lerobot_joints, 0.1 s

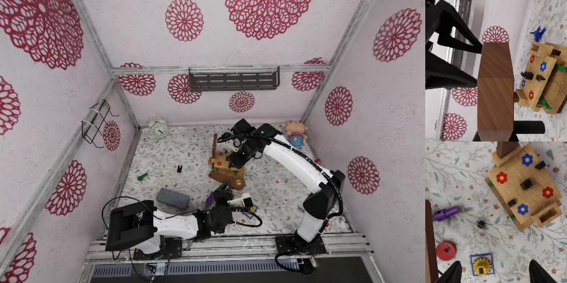R joints 40 103 108 -76 -3 -3, 299 -44 239, 23 24 -94, 69 -72 -2, 60. L joints -79 85 31 44 -63 68, 207 1 206, 96 -27 -6, -12 -19 -97, 15. Camera -133 65 891, 64 -1 -77, -3 -100 -1
{"right_j1.pos": 39.5, "right_j2.pos": 103.3, "right_j3.pos": 108.1, "right_j4.pos": -76.2, "right_j5.pos": -3.1, "right_j6.pos": -3.4, "right_grip.pos": 61, "left_j1.pos": -79.3, "left_j2.pos": 85.2, "left_j3.pos": 30.7, "left_j4.pos": 44.4, "left_j5.pos": -63.3, "left_j6.pos": 68.2, "left_grip.pos": 15}

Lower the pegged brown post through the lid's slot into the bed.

{"right_j1.pos": 35.2, "right_j2.pos": 99.8, "right_j3.pos": 103.7, "right_j4.pos": -71.7, "right_j5.pos": -4.2, "right_j6.pos": -5.3, "right_grip.pos": 62, "left_j1.pos": -78.9, "left_j2.pos": 85.7, "left_j3.pos": 31.8, "left_j4.pos": 43.4, "left_j5.pos": -62.9, "left_j6.pos": 66.6, "left_grip.pos": 0}
